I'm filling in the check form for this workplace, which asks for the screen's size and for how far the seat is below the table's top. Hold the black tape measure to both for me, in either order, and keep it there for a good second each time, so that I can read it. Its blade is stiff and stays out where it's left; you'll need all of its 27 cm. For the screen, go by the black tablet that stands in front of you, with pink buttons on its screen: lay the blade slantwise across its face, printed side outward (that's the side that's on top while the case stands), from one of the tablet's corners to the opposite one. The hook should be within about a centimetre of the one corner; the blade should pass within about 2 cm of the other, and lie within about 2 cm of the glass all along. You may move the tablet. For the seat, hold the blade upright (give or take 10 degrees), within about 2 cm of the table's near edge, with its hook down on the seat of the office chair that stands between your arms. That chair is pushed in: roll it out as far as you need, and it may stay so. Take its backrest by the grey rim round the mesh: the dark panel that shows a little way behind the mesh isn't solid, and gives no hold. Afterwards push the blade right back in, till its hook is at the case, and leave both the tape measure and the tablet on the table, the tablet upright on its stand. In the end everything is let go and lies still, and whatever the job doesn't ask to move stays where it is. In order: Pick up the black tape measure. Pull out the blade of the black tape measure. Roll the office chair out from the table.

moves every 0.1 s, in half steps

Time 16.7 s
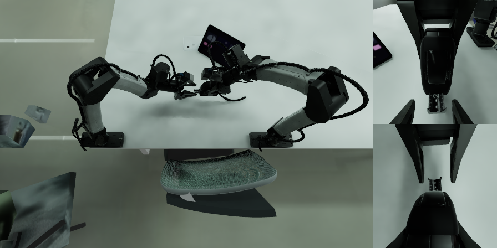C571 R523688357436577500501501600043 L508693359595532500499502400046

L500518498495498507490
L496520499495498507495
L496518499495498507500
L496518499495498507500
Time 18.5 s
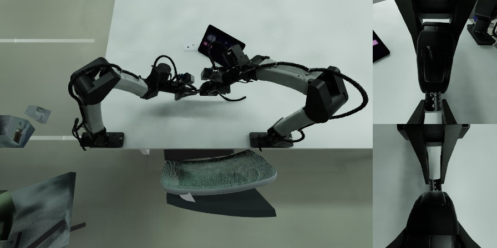C571 R523689358436577501501500600043 L509695358594534500500500400021

hold
R518498498 L469502498
R534498497 L439500498
R534498495 L435500497
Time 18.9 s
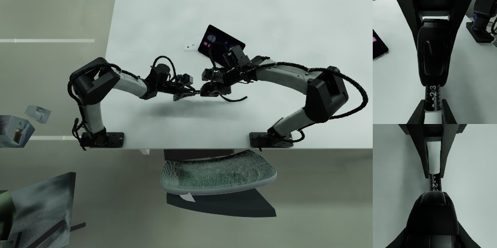C571 R524690357437578499501502600043 L505697358593536499499499400021

R542490496 L417492501
R546482498 L414484504
R544480494 L423482500
R548480494 L419482501
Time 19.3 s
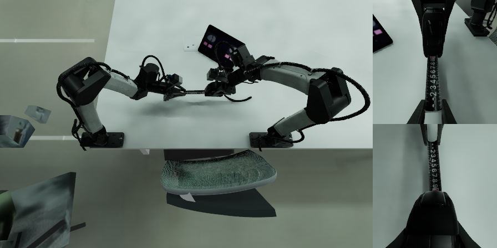C571 R530691358437577499502502600043 L494697358593536499499499400021

R551480491 L415482499
R545482490 L423484498
R545482488 L423484498
R543484486 L427488496
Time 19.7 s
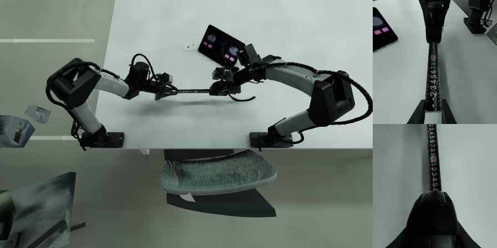C571 R535690359436577500503502600043 L484696359593536499499500400021

R544486484 L424490492
R534484483500494500490 L445490493
R528484482500494500490 L453492492
R526486482500494500490 L456492492
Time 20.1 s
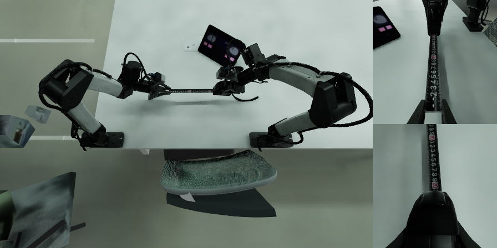C571 R539690359436577501503502600043 L477695359593535499499500400021

R526486482502494500490 L452492490
R526484480502494500490 L456492490
R524486481502494500490 L462492489
R524486481500494500490 L466494490
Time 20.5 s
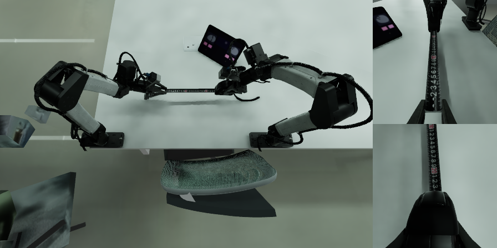C571 R542690359437577501504502600043 L472695359594535500499500400021

R522488481500492502490 L466494490
R522488481500492502490 L466496490
R519488479500492502490 L468494488
R515488478500492502490 L476494487
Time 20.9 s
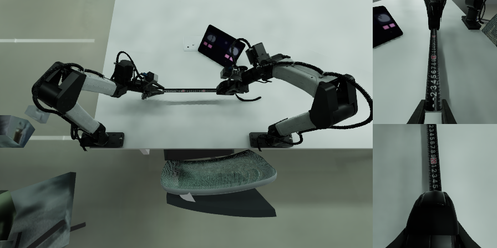C571 R544690360437577501504502600043 L469695359594535500499500400021

R511486478500492502490 L480494489
R509486479500494502490 L484494488
R509484479502494502490 L485494490
R509484479502494502490 L486494490
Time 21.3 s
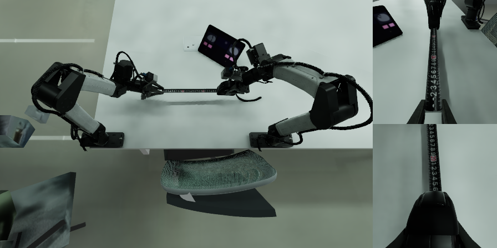C571 R544690359437577501504502600043 L469695359594535499499500400021

R506486483502492502490 L485494490
R500490488502492502490 L487496494
R499494490500492502490 L489502495
R499496492500494500490 L490504499
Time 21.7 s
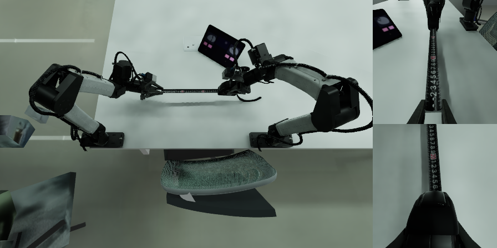C571 R545689358436577501504501600043 L469694358594534499498501400021

R499496492500494500490 L490504499
R499496492500494500490 L490504499498496500527
R499496492500494500490 L490506499498496500527
R499494494 L492502501498498500516
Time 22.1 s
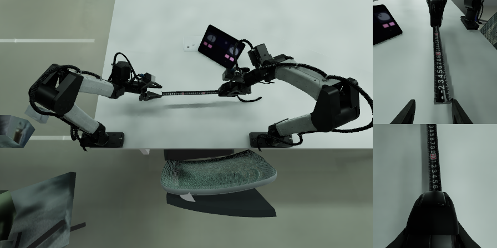C571 R545689357437578499501502600043 L467695358594535499500498400047

R496494501 L502494502
R496492503 L505490503
R495492505 L505490503
R497492505 L474486503
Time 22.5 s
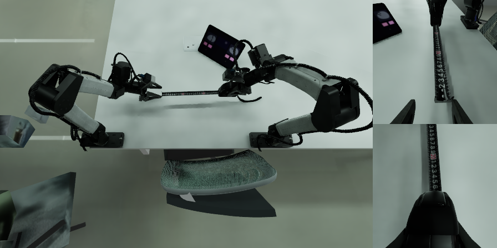C571 R545689357437578499501502600043 L466695357593536499500498400047

R497494505 L444482504
R497494505 L424482502
R515474524508504499490 L445486508501508496500
R534456540513504494490 L472488518497514496500
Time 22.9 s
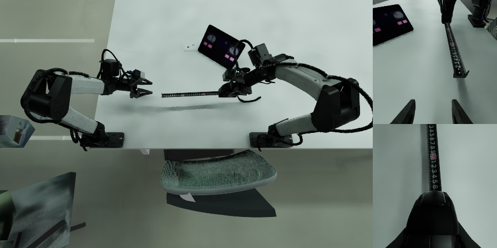C571 R546687356437577498499502600043 L455693362593536506506501400047

R540450543515504494490 L494484527497514494500
R548454544515506490490 L508488545497512494500
R552464537512504484490 L517498552493510493500
R555470537512504482490 L522500562493510493500
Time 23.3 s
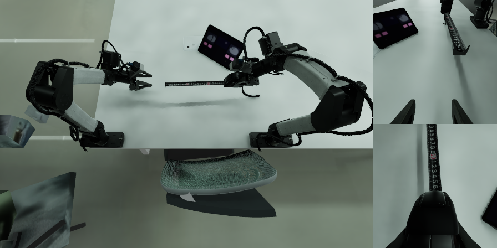C571 R551677364436577506501493600043 L455691372593535505505502400047

R557472549515506478490 L526496571495508493500
R558480557517508476490 L526494575495506493500
R556488559517508474490 L526496573495506493500
R553494565518510471490 L530502571491506493500
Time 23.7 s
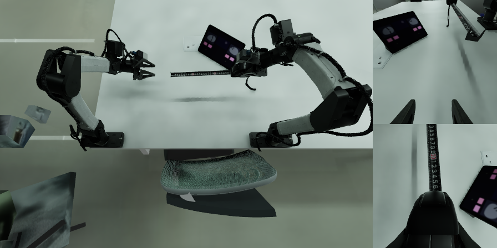C571 R557669371440578516502481598043 L459690386594534505504504400047

R552500572516510470490 L532504570489506493500
R550500574516512470490 L534506570487504494500
R549500578520512469490 L539510567487504494500
R547500580522514469490 L545514567487504494500
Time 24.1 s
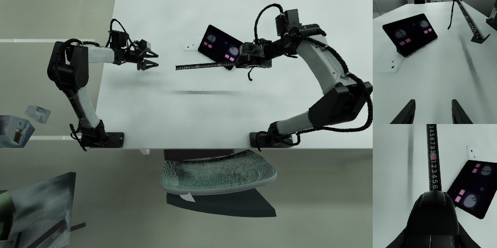C571 R561664379447581525501471596043 L462689400594532507505505400047

R545500581522514469490 L549518562485506494500
R544500587524514468490 L555522563487506494500
R545500593526516470490 L562526558487506494500
R543500595528516470490 L566530552487506496500
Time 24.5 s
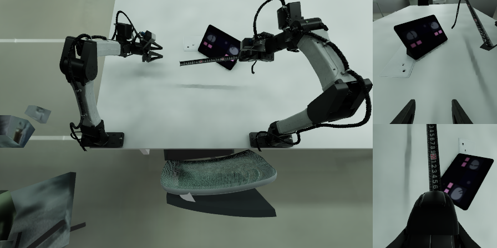C571 R564662385455583533499463593043 L467691413595531507506503400047

R542500599532516471490 L570534553487506496500
R542498603536516471490 L572536557490504497500
R541496606538516471490 L572538557490504497500
R543500607540518470490 L574546553490502499500
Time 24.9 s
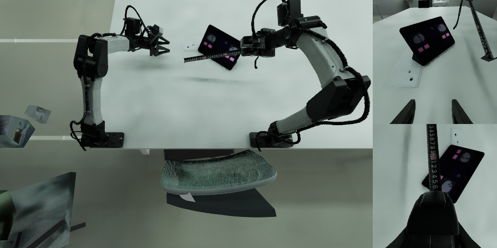C571 R567662392462583541496454589043 L476692423596528506505503400047

R545504605541518472490 L573550549490502499500
R544508599539518475490 L570552543488500500500
R540514587533518477490 L558550528488500502500
R538536574525518478490 L540542511486500502500
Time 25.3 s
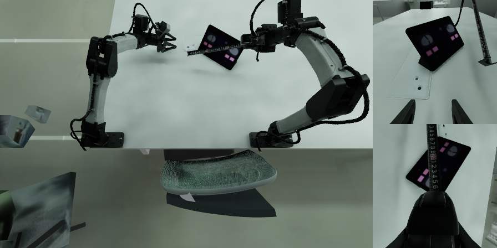C571 R569661399468579551494444583043 L483696431596527506505503400047

R537548566522518481490 L528536498488500504500
R536550560520518483490 L521532493490502503500
R536544558520518485490 L521532493490502503500
R534532560522518485490 L521532493490502501500
